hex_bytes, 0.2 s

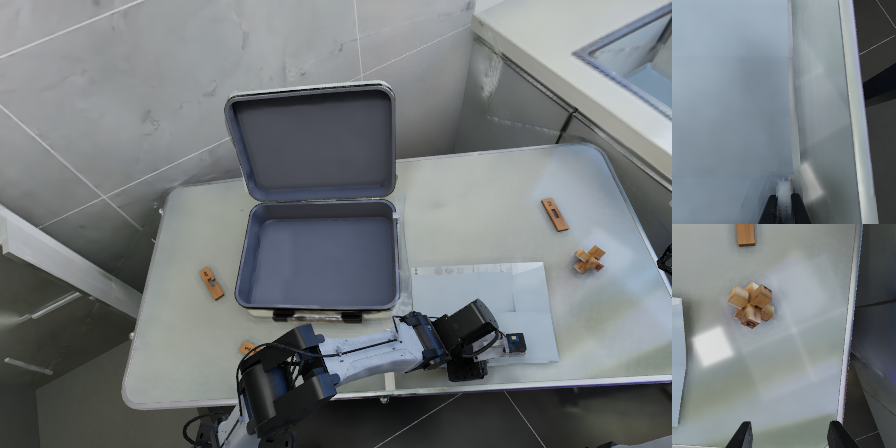R 488 686 284, -3 93 36, 100 0 9, 45. L 170 856 168, 54 84 -1, -1 -1 -100, 9. Camera 874, -12 85 51, 99 14 0

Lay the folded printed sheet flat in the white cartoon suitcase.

80080080080080080086F8A87E375C7F98127FEFFF
